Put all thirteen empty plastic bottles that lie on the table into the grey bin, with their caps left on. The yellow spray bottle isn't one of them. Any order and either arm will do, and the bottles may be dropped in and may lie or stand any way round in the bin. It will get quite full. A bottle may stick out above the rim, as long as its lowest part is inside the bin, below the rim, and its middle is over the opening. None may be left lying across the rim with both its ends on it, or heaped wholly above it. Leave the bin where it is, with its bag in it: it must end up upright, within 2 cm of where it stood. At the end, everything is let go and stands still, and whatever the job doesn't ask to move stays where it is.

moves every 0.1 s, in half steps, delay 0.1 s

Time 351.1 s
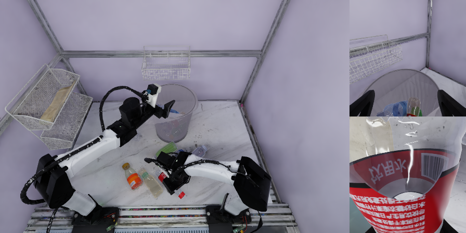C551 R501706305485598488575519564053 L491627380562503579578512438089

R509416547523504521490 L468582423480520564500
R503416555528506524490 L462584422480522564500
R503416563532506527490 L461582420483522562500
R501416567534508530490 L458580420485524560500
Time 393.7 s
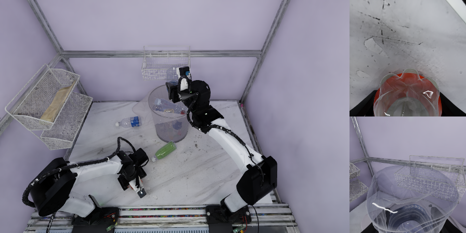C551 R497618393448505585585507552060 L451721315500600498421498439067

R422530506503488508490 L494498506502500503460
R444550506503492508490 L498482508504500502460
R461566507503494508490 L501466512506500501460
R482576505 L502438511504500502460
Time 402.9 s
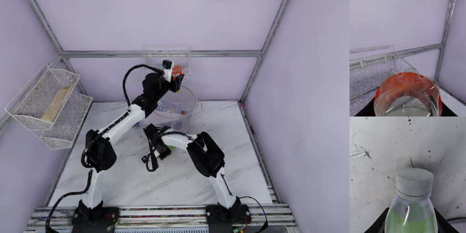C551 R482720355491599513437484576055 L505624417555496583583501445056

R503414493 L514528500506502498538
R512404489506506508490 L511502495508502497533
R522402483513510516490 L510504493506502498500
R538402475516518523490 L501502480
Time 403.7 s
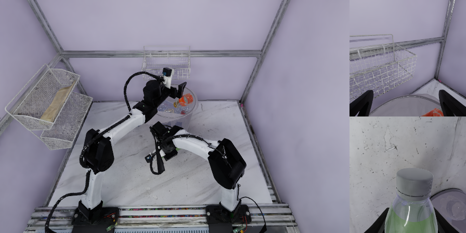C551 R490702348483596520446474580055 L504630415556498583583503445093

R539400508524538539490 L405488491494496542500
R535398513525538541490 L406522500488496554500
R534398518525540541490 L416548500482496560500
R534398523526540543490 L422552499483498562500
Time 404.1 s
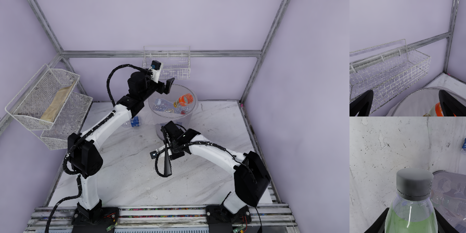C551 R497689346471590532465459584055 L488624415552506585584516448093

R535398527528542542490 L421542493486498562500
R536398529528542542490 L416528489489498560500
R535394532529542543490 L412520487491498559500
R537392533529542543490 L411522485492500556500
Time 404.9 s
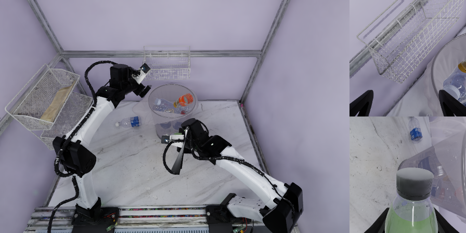C551 R508664350459569560513439578055 L460633416535540585568551448093

R539384544527540547490 L433560482477508542500
R539384548526538550490 L445574482474510537500
R539376551525538553490 L453590483469512533500
R539366555528536556490 L458606484464514529500
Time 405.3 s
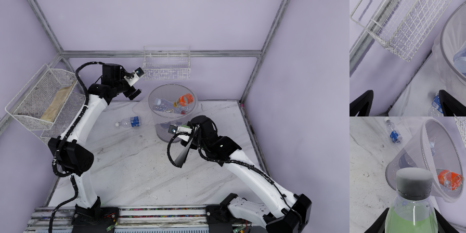C551 R514655354460559570536439571055 L449639414528552581557558443093

R538358557530534559490 L462614487460514527500
R538354557531532561490 L465626490458514523500
R535352553531530561490 L467634486456516520500
R534352552530526564490 L466636482455516518500
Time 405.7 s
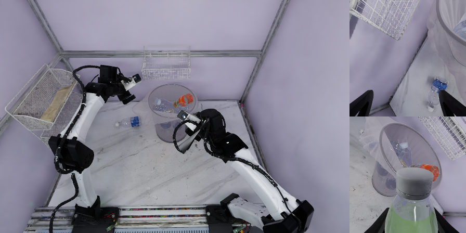C551 R520645362463548580559446560055 L441649413524565572548556433093

R535354553530526564490 L467630479456516517500
R537362555529524562490 L470624477458516516500
R537364555528522560490 L473624474458518516500
R537362552528520560490 L478624474458518516500
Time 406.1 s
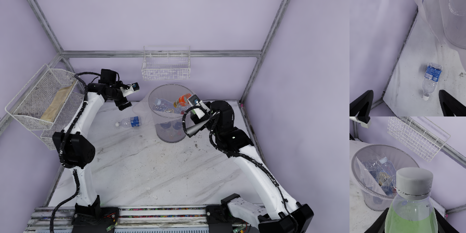C551 R526634370465535587578459547055 L435663411522578558540548422093

R539358551531520561490 L479628473458520516500
R537362545532518558490 L482630469457520514500
R537368541531516554490 L485626467458520513500
R527388526529512543490 L490600471466514511500
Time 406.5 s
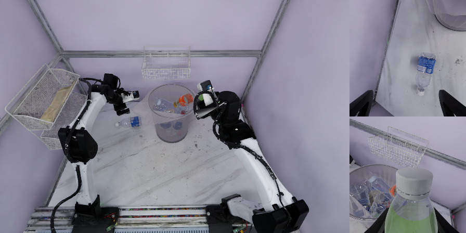C551 R532624379469524592590478537055 L431677409519587545530538413093

R525392519529512541490 L492590469468516509500
R523396516528510539490 L493582471469516508500
R526396517528512539490 L490584471469516508500
R525400512529510533490 L490580471471512507500
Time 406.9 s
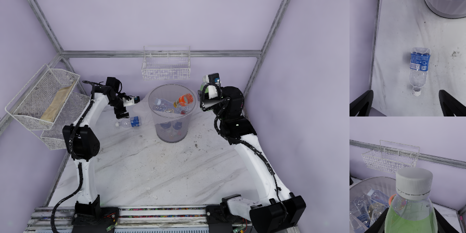C551 R534619383471518594595491531055 L430685408518592536523531408093

R519410504527508526490 L492576469472510504500
R516416499527506518490 L493568471473508503500
R514420496526504514490 L494564473475506502500
R514424496526504509490 L494562473475506502500
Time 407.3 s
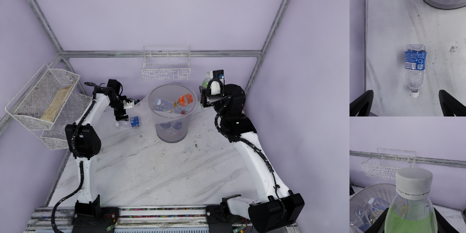C551 R535616385472514595596499528055 L429690407517594530519527405093

R513426494526504509490 L496562472477506501500
R513426494524504508490 L496562472477506501500
R511432495523504509490 L496562472477506501500
R508446494519502507490 L497562471476504499500
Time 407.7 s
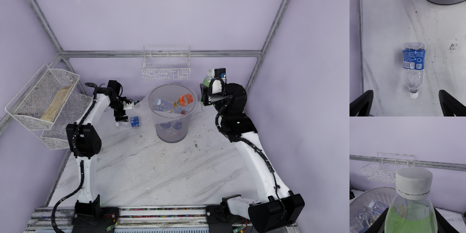C551 R536612385472509596596500528055 L428692406517595528517525405093

R506468494512502504490 L499560469476504499500
R503484493506502501490 L500554471478502500500
R501492494 L501548473478502500500
R501496494 L501548473480502499500
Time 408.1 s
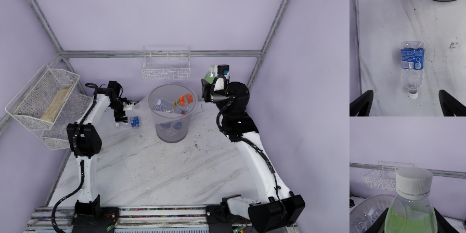C551 R537607385473503596596501527055 L428693406517595526516524404093

R502498496 L501548473480502499500
L501542476483502499500
L500532478486502500500
L502520484490502499500
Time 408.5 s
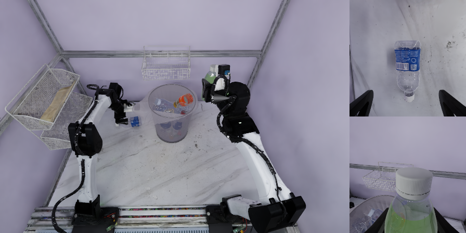C551 R537606385473502596596500527054 L428697404517596521515519403093

L502508492
R500504500 L501502497
R500504500
R498506501
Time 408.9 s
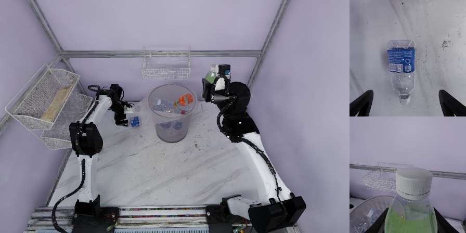C551 R537606385474502597597500526054 L428699403517597518515515402093

R500506500
R500506500
R500506500
R498504501
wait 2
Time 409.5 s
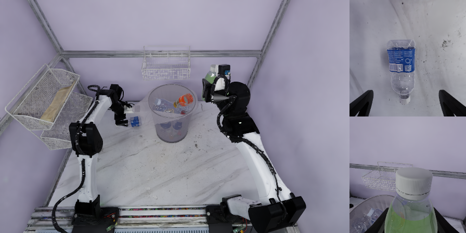C551 R537606385474502597597500526054 L428699403517597518515515402093

hold
R486500514500496500490 L499524510500496500500
R471500529502494499490 L499548520498494501500
R451502549503490501490 L500572529498490501500
R432508564502488499490 L499584534498488501500
R427512570504486499490 L502580532501488502500
R425506567507488500490 L506572530503490501500
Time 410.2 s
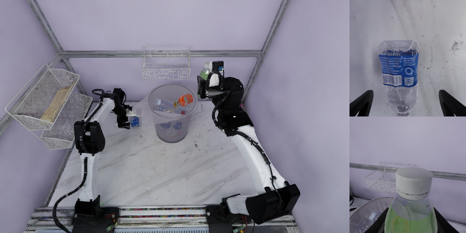C551 R531607391470503595595501530054 L428711405517598514516511402093

R427500560510488501490 L506554527506492501500
R423498558510488501490 L508540526507494503500
R424500555510488501490 L506522520507496503500
R424506555510488501490 L506510516507496503500
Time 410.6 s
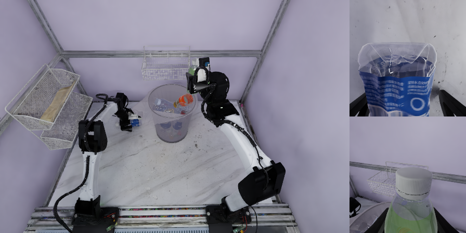C551 R520610401464503593593500536054 L429720407517598514519511402093

R423514554510488501490 L503506512505496504500
R419520552510488501490 L503506512505496504500
R417522548510488501490 L502506513505496504460
R416524544510488501490 L502506513507496503460
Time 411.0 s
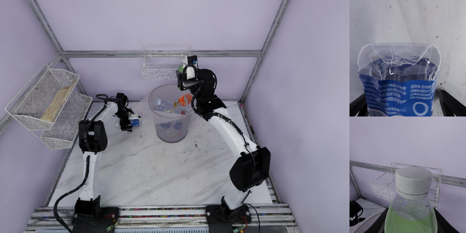C551 R508613409459501591591500541054 L429721407517597514519511402084

R426534540510490501490 L501502512505496504460
R434546534510492501490 L501498509504496502460
R453564524508494502490 L500480507504498502460
R468576517507496500490 L498462508505498504460
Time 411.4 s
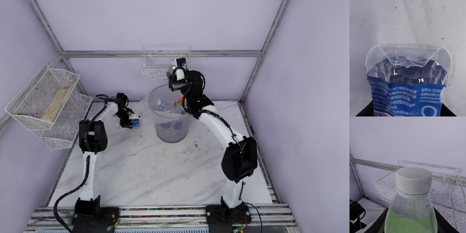C551 R498620415454500589589499546054 L429721409517597516520513403054

R482582509 L495434503504498502460
R487582506 L494408499
R489558505506498501540 L497390495507496500490
R489536505506498501540 L498382489509494499490
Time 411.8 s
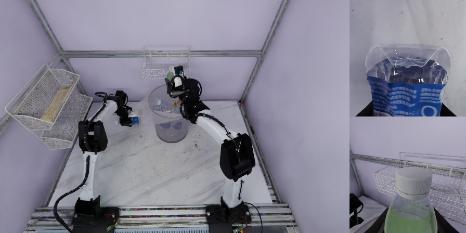C551 R496630415453499588588498547057 L428716410517597518520514403054

R489516502506498501534 L499374484512490497490
R492514498 L502350489520488494490
R500512486 L507334496528484491490
R506506472 L510336493529482490490
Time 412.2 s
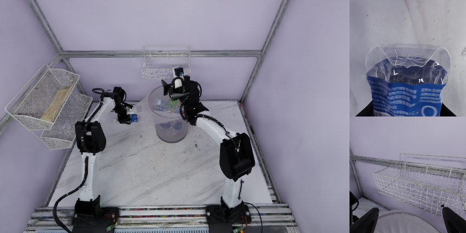C551 R496630415453496588588498547093 L428706408517597520524516404054

R522496457496500498500 L514350488527482487490
R535474448496502498500 L518364488528482484490
R552466441496504498500 L524368489529482483490
R563472443493506497500 L528364491534482482490
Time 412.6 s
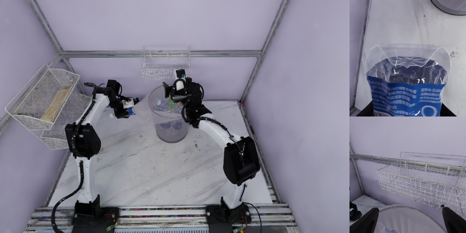C551 R499628410453497588588498547093 L429689406518593531534524409054

R573496451485510496500 L530356494539482479490
R578512458481512493500 L532352493541482478490
R576524459478512493500 L532352493542482477490
R578530458477512494500 L533354492542482477490
